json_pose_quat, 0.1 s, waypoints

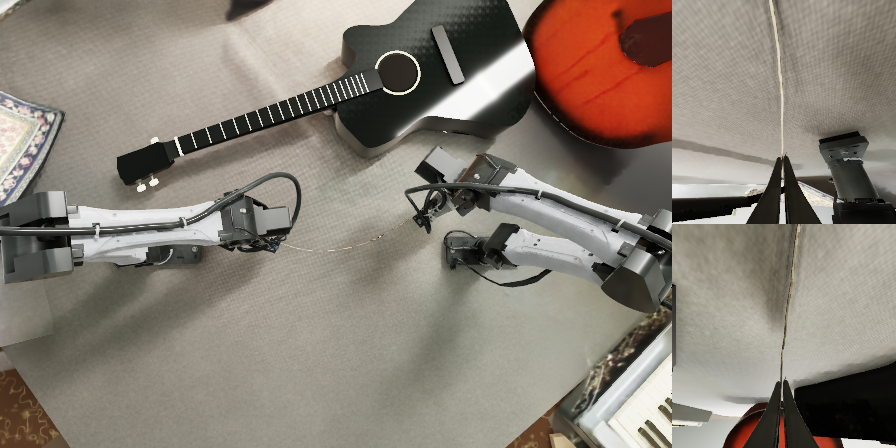R 145 -307 62, 20 -27 -94, 77 64 -2, 1. L 65 228 59, 14 34 -93, -90 44 3, 1. Camera -3 9 825, 8 -4 -100, 1 -100 4
{"right": {"position": [0.145, -0.307, 0.062], "rotation": [0.149, 0.416, 0.893, -0.081], "gripper": 0.001}, "left": {"position": [0.065, 0.228, 0.059], "rotation": [0.150, -0.515, 0.836, 0.112], "gripper": 0.001}}

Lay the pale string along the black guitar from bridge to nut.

{"right": {"position": [0.183, -0.330, 0.080], "rotation": [0.148, 0.496, 0.851, -0.090], "gripper": 0.000}, "left": {"position": [0.084, 0.247, 0.079], "rotation": [0.135, -0.619, 0.765, 0.112], "gripper": 0.000}}
